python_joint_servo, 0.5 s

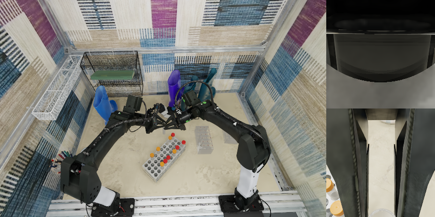R joints 30 109 94 -43 -57 -53, 316 42 218, -18 87 -47, 98 20 -2, 14. L joints -22 86 76 -38 45 39, 314 53 249, 16 -83 -53, -98 -20 1, 14. Camera -107 58 887, 63 -1 -78, -3 -100 -1
right.servo_j([0.521, 1.896, 1.632, -0.747, -0.992, -0.932])
right.gripper.move(0.014)
left.servo_j([-0.381, 1.509, 1.323, -0.667, 0.791, 0.686])
left.gripper.move(0.014)

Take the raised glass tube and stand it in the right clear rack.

right.servo_j([0.508, 1.884, 1.622, -0.755, -0.996, -0.945])
right.gripper.move(0.010)
left.servo_j([-0.354, 1.484, 1.329, -0.721, 0.808, 0.716])
left.gripper.move(0.029)
